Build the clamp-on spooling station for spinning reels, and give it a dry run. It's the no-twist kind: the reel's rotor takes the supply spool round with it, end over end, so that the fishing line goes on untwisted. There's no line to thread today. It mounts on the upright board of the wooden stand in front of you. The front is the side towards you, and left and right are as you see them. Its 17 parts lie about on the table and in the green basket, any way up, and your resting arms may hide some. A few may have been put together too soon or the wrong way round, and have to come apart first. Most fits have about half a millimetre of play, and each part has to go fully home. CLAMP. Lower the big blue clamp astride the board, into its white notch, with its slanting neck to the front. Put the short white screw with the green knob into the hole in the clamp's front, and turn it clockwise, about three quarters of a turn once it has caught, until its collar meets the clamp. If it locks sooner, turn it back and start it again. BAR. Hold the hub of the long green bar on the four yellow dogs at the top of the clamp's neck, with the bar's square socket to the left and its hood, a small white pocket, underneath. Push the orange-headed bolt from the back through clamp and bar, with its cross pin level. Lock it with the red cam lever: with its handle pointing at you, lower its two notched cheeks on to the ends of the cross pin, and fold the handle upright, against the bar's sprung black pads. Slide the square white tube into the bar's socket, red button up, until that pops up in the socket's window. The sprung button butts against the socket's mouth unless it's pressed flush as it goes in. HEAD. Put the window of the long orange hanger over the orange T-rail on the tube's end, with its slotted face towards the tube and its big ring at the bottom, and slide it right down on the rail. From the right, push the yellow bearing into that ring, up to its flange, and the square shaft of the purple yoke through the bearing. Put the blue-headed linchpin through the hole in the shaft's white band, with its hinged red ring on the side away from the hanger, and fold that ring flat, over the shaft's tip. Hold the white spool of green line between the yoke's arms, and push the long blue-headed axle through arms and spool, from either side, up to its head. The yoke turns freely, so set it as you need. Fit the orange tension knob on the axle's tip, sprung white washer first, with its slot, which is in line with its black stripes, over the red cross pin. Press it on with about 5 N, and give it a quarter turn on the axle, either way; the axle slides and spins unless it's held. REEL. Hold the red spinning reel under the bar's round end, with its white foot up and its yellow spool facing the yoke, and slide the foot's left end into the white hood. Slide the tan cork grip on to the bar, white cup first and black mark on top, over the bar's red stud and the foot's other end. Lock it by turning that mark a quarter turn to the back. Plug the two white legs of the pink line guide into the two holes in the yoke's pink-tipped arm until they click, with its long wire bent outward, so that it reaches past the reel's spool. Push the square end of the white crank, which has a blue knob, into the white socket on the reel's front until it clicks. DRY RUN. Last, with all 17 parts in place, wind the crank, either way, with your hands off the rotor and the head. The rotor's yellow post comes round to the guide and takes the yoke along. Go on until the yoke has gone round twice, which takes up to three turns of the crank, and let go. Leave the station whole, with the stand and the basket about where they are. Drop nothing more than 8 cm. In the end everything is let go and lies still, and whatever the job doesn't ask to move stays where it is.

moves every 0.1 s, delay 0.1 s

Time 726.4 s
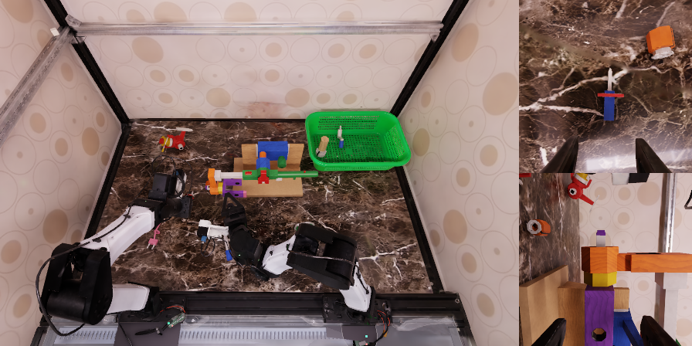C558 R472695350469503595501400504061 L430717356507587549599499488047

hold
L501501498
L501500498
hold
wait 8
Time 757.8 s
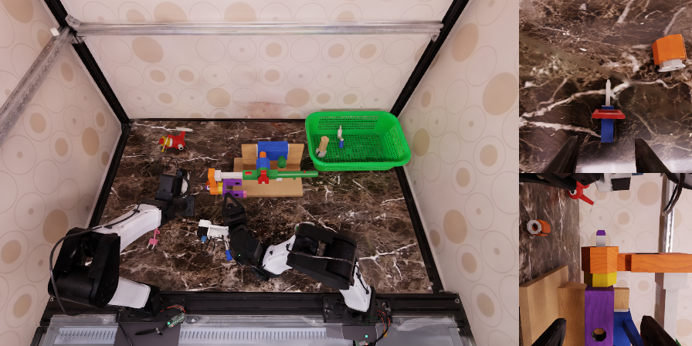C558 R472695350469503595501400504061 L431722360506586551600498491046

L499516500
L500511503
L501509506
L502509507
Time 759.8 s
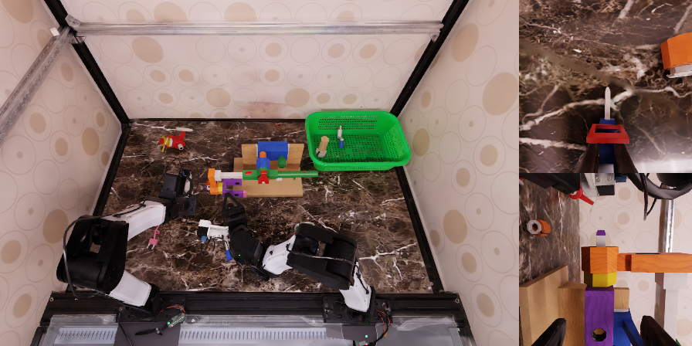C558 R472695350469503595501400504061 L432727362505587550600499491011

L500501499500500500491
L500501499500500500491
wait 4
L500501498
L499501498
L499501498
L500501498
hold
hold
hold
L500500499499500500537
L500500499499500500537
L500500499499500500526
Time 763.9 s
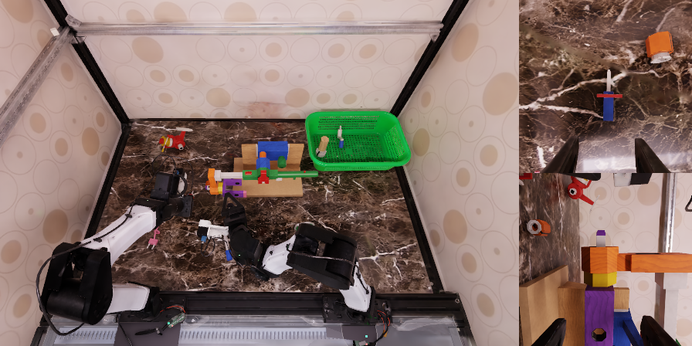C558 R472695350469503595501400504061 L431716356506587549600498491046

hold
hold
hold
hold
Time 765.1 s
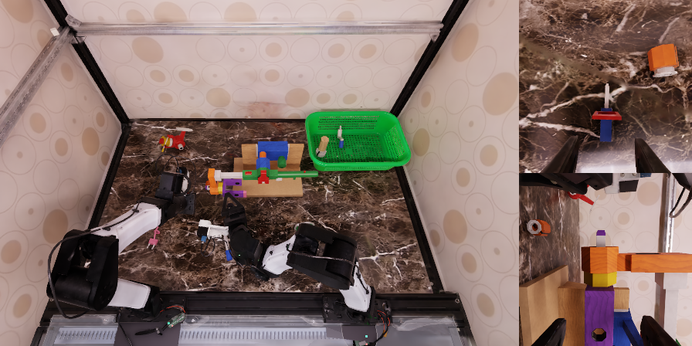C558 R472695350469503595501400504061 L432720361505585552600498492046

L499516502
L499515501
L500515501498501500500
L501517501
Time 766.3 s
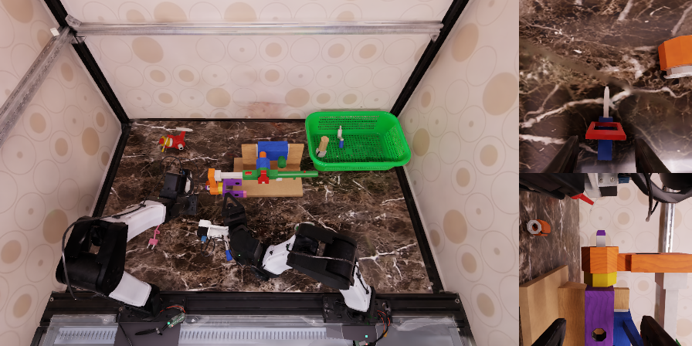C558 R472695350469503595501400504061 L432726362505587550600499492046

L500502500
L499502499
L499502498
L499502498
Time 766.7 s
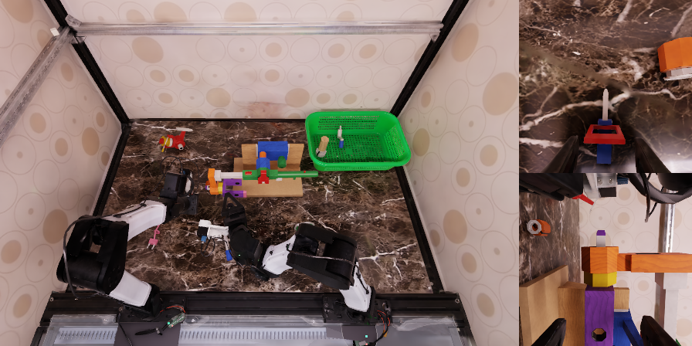C558 R472695350469503595501400504061 L432726363505586550600499492046

L499502498
L499502498
L499501499
hold
hold
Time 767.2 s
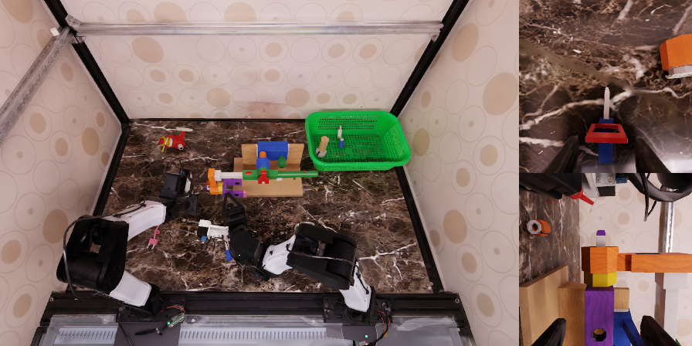C558 R472695350469503595501400504062 L432727362505587550600499492046

hold
L500500500500500500460
L500500500500500500460
L500500500500500500475
L500500499500500500491
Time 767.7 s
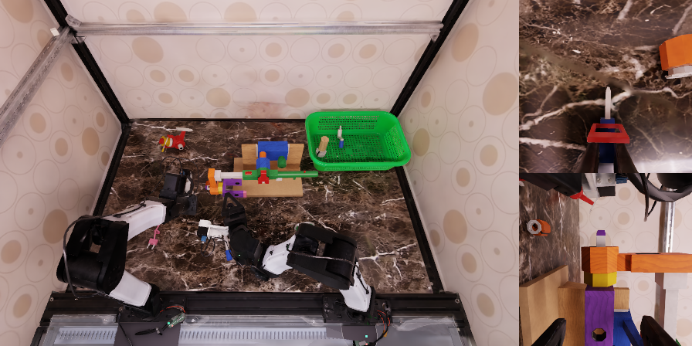C558 R472695350469503595501400504062 L432727362505587550600499492011

L500500499500500500491
L500500499500500500491
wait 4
L500500500500500500537
L500500500500500500537
L500500500500500500526
hold
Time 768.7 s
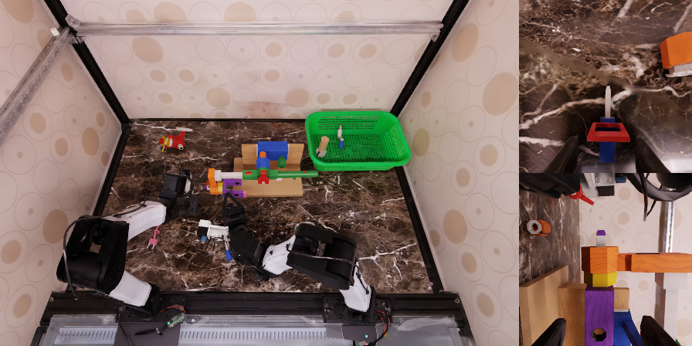C558 R472695350469503595501400504062 L432727362505587549600499492046

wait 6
L500489490498500501500
L499479480496500501500
L499468480498500500500
L499461485501500499500
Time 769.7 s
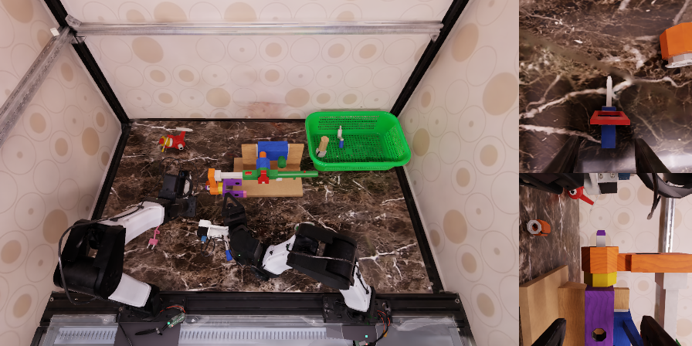C558 R472695350469503595501400504062 L431724359505588548600499492046

L500474491
L501486495
L502494497
L502495499
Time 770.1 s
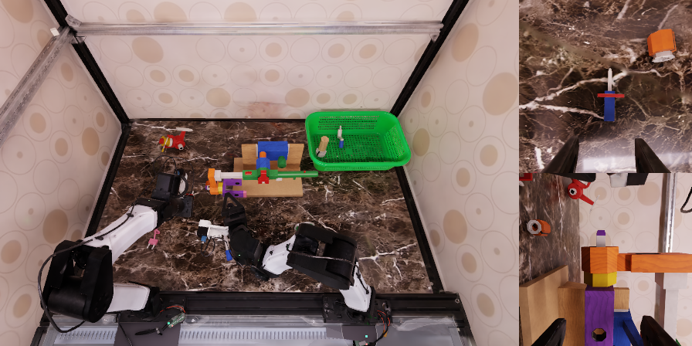C558 R472695350469503595501400504062 L431718356505587548600499492046

L502494501
L502493503
L502493503
L502493503
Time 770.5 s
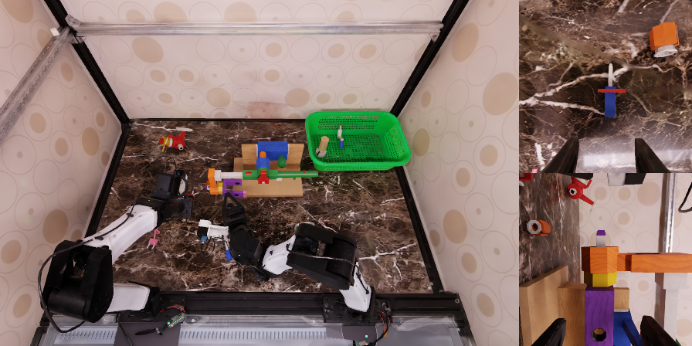C558 R472695350469503595501400504062 L431718355505588547600499492046

L502496502
L501498501
hold
hold
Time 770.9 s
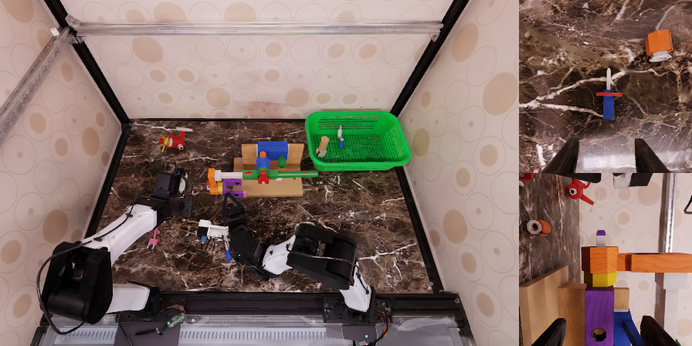C558 R472695350469503595501400504062 L431716356505587548600499491046

hold
L502506508503499500500
L503512515505499500500
L503513514505499500500
L500521508501499500500
L499523503499499501500
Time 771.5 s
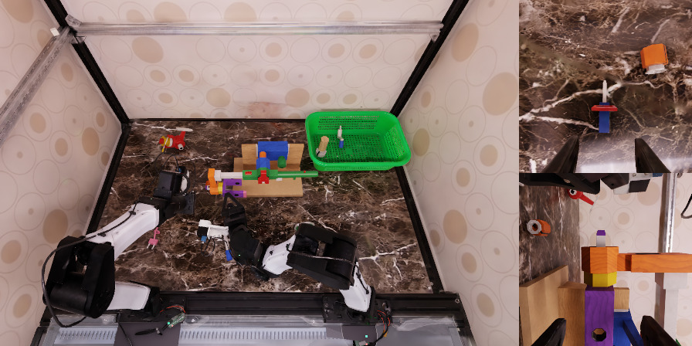C558 R472695350469503595501400504062 L432717360507585552600498491046

L498526500497499501500
L497525499497499502500
L497523498497499502500
L496521498497499502500
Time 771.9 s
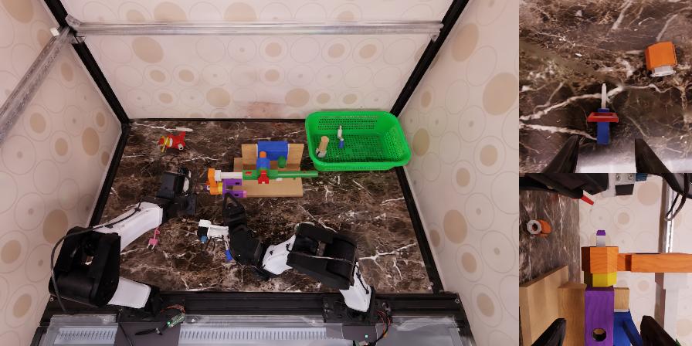C558 R472695350469503595501400504062 L433721361506586551600498492046

L496519497497499502500
L496517499497499501500
L497515502
L497514503
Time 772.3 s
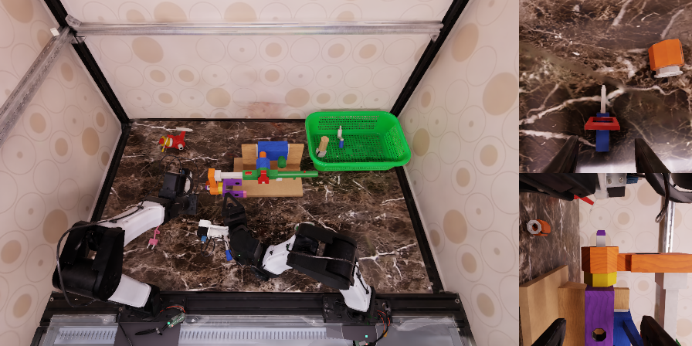C558 R472695350469503595501400504062 L433724361506586550600498492046

L498510503
L498506503
L498504504
L498505503
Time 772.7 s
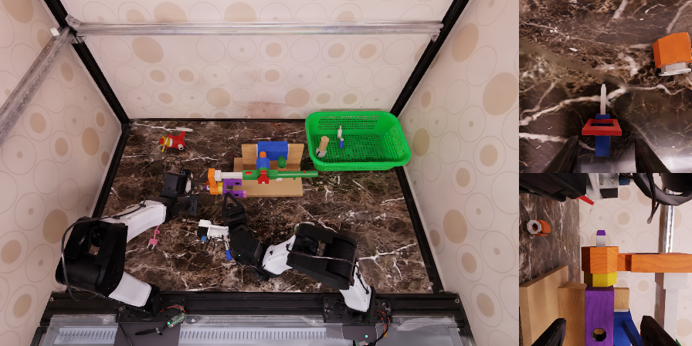C558 R472695350469503595501400504062 L433726362506587549600498492046

L498505502
L498505501
L498503501
L498502501
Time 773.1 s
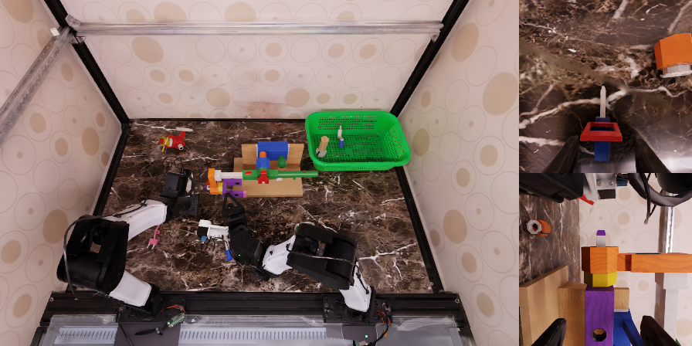C558 R472695350469503595501400504062 L433727362506587549600498492046

L498501500
hold
hold
L500500499500500501460
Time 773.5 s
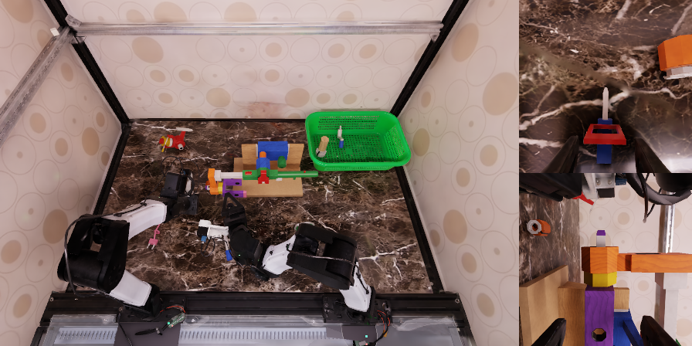C558 R472695350469503595501400504062 L433727362505587549600498492046

L500500499500500501460
L500500499500500501476
L500500499500500500491
L500500499500500500491
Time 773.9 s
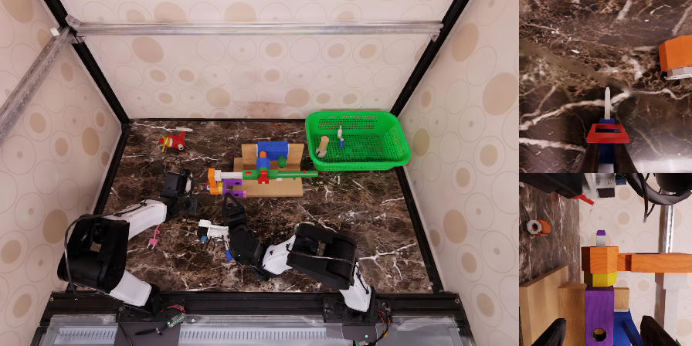C558 R472695350469503595501400504062 L432727362505587549600499493011

L501500499500500500491
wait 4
L500501499500500500537
L500500499500500500537
L500500499500500500526
hold
hold
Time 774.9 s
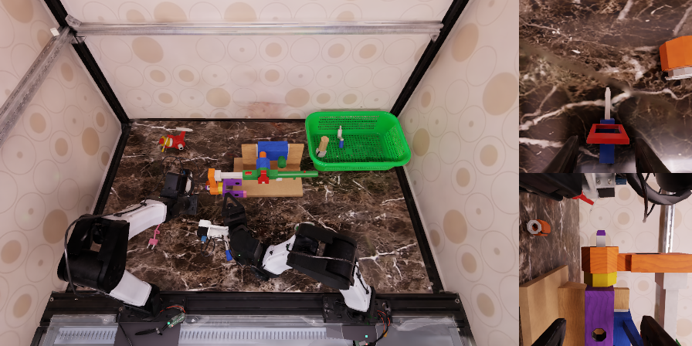C558 R472695350469503595501400504062 L432727362505587549600499493046

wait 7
L499490489498501500500
L498482477496501501500
L498471477498501501500
L498468481500501500500
L498483486
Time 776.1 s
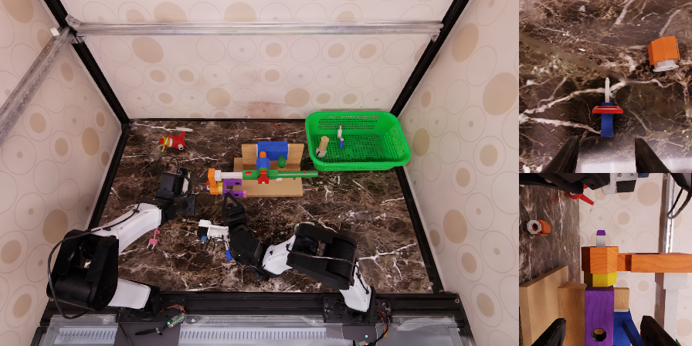C558 R472695350469503595501400504062 L432719359505586551600498492046

L498495490496500501500
L499503494495500501500
L499503496496500501500
hold
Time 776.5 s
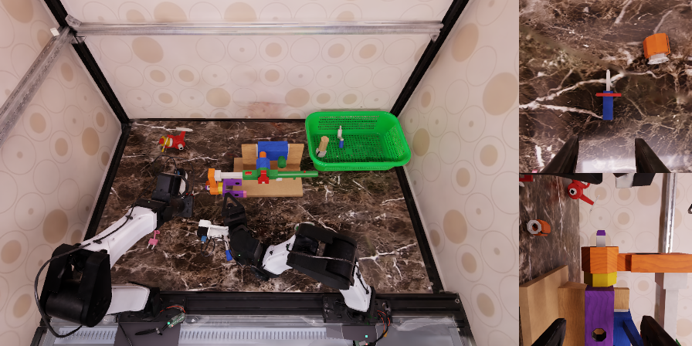C558 R472695350469503595501400504062 L431716356505586550600499492046

hold
hold
L501499502
L501500502
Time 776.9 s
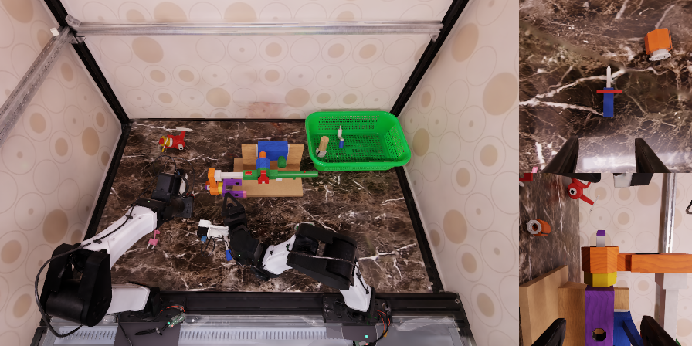C558 R472695350469503595501400504062 L431716356505587549600499492046

hold
hold
hold
hold
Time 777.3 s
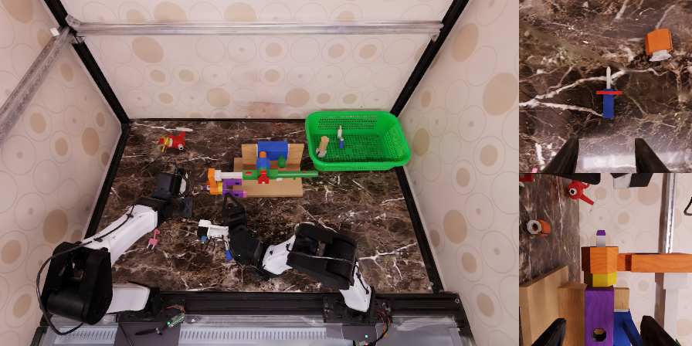C558 R472695350469503595501400504062 L431716356505587548600499492046

hold
L501505509503499499500
L502510516505498499500
L502510516505498499500
L501512512504499499500
L501513508
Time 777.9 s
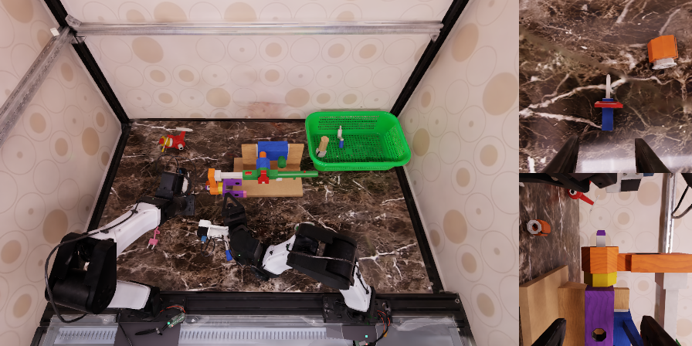C558 R472695350469503595501400504062 L432719359504586550600499493046

L500516505501500500500
L499517501
L498515500499499500500
L498513500
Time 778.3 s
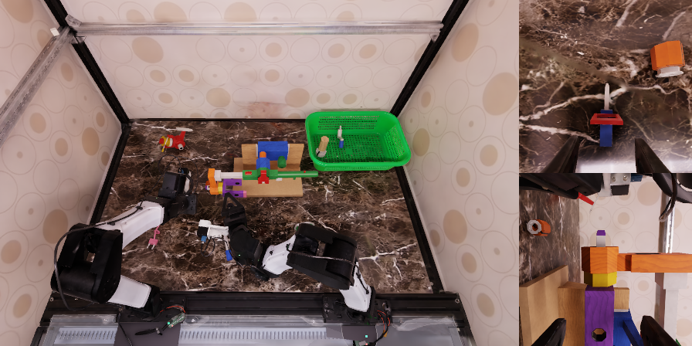C558 R472695350469503595501400504062 L432723361504586550600499493046

L497512499
L498511500499500500500
L499510501
L500509501
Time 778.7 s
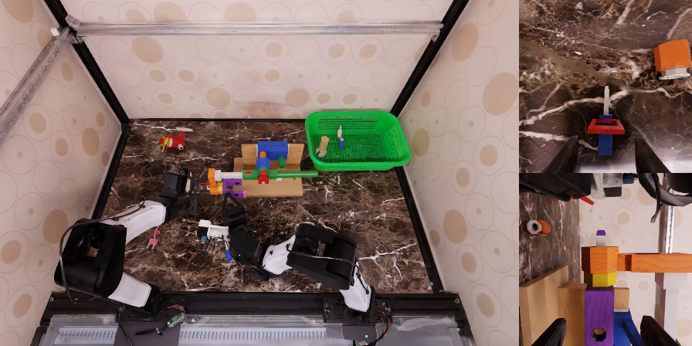C558 R472695350469503595501400504062 L433725362504587550600499493046

L500505502
L500501503
L500500503
L500500502
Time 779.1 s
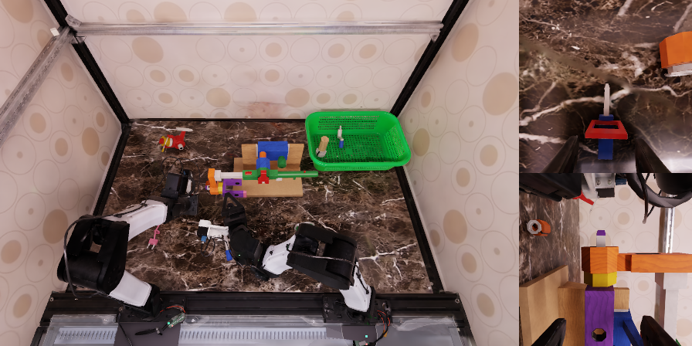C558 R472695350469503595501400504062 L433727362504587548600499493046

L500500502
hold
hold
L500502499
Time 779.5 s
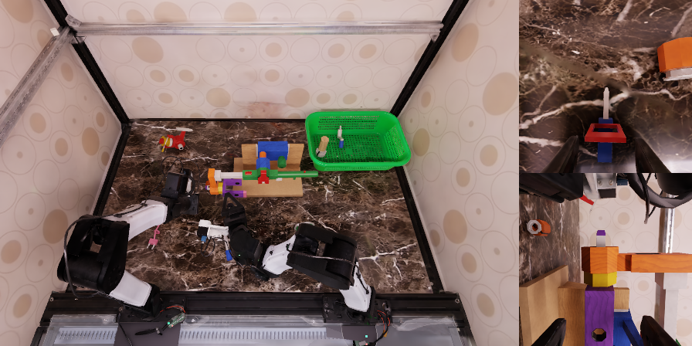C558 R472695350469503595501400504062 L433726363504587550600499493046

L500502498
L499502498
L499503497
L499502497
L499502497
L499502498
L499502498
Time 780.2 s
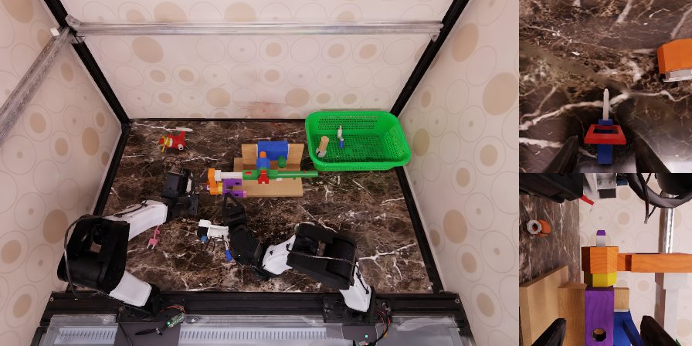C558 R472695350469503595501400504062 L433727363504586550600499493046

hold
hold
hold
L500499501500500500460
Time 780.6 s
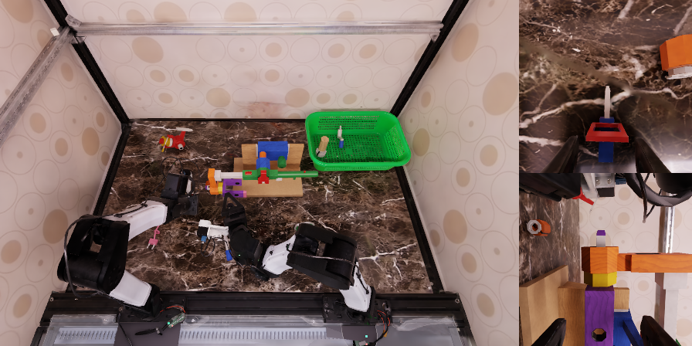C558 R472695350469503595501400504062 L432727362504587550600499494046

L500500500500500500460
L500500500500500500475
L500499501500500500491
L500499501500500500491
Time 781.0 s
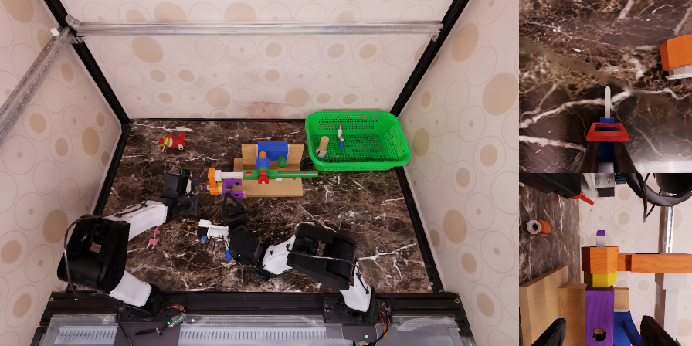C558 R472695350469503595501400504062 L432727362504587550600499494011

L500499501500500500491
L500499501
L500499501
hold
L500499500
L500494498499500500491
L500489495498501501491
L500484496
L501479498
L502477498
L502478497501500499491
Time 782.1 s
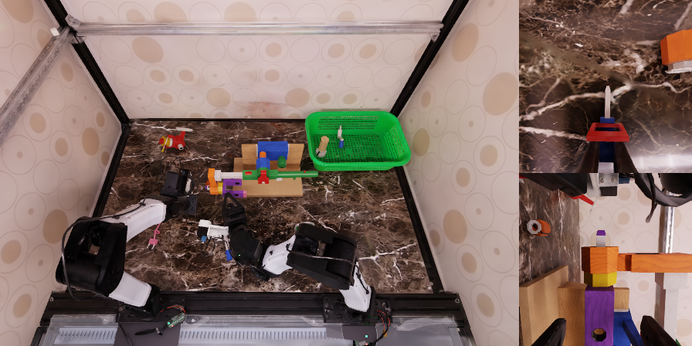C558 R472695350469503595501400504062 L432724361503588547600499494011

L503481491498499498491
L504482489496498497491
L506479491495496494491
L507476492494494492491
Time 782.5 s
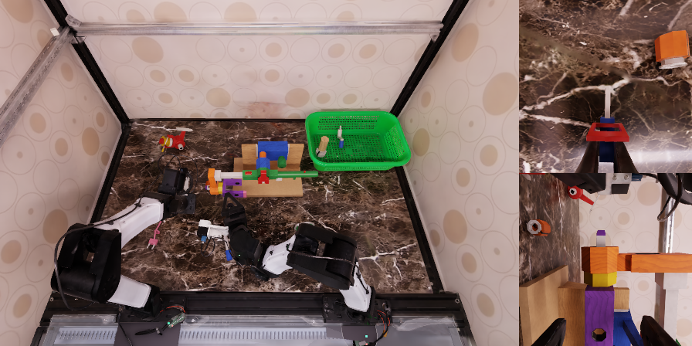C558 R472695350469503595501400504062 L432721359504590544600499495011

L508476494492491491491
L507478494491489490491
L507481493489488489491
L507485491487487489491
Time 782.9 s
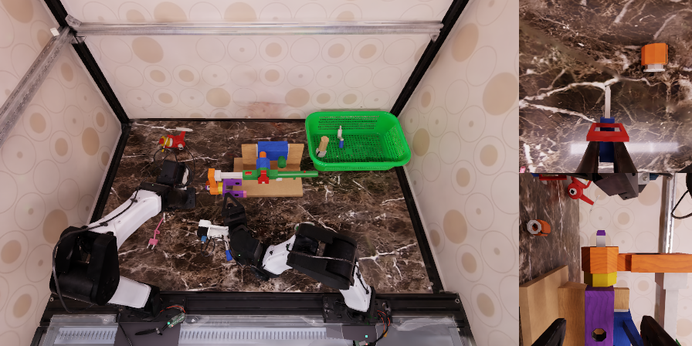C558 R472695350469503595501400504062 L434714359508592539600491502011

L507488490485486489491
L508489490484486489491
L509489489484485488491
L509487490483485487491
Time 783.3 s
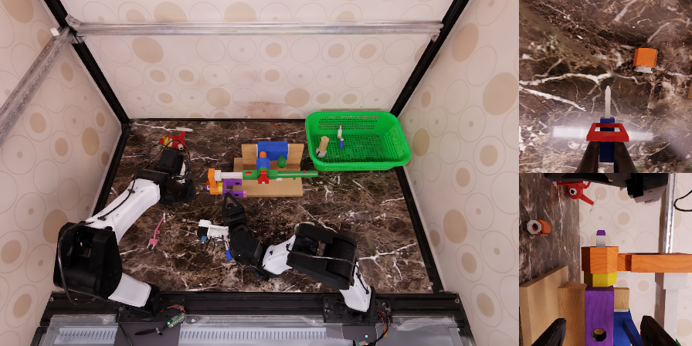C558 R472695350469503595501400504062 L436710359513595530597482515011

L510486491483484487491
L510485493483484487491
L510486492484485488491
L510486492484486488491
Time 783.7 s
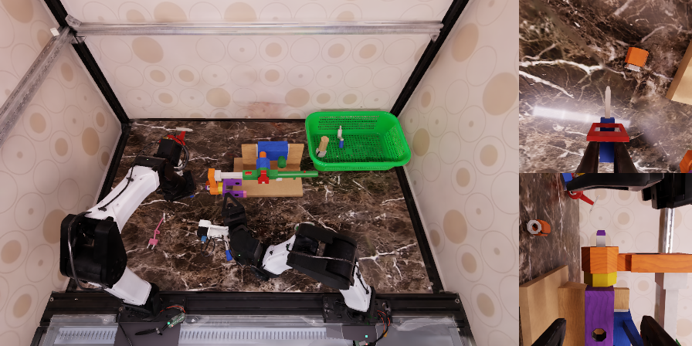C558 R472695350469503595501400504062 L438705360521596520591473532011

L509487491484486488491
L509487492485487488491
L509488491485487489491
L509488491485488489491
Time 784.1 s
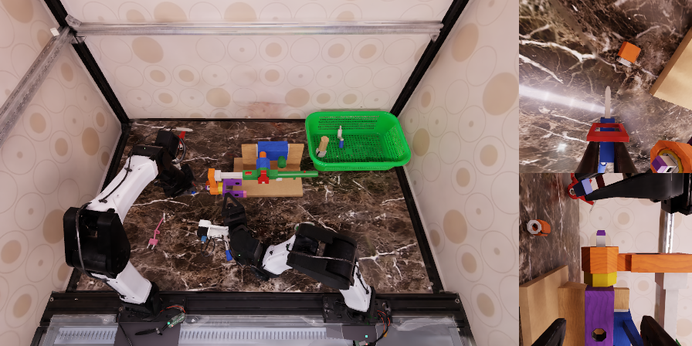C558 R472695350469503595501400504062 L440701360531595511582468548011

L510488492486488490491
L509488492486488490491
L509488492486488490491
L509487492486488489491
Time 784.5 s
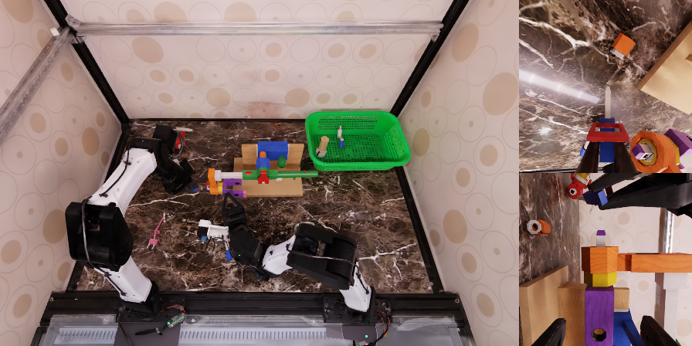C558 R472695350469503595501400504062 L442698361537593506574466558011

L509488492485489489491
L509487492485489489491
L510487492485489490491
L510487491485489490491
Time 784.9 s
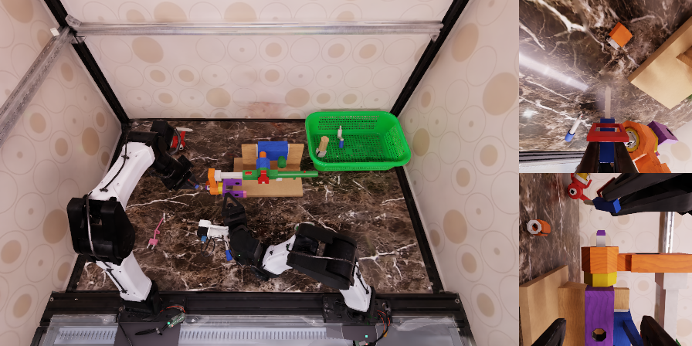C558 R472695350469503595501400504062 L444695362545589501565466568011

L510486492485488489491
L509486492484488489491
L509486493484488488491
L510486493484488488491
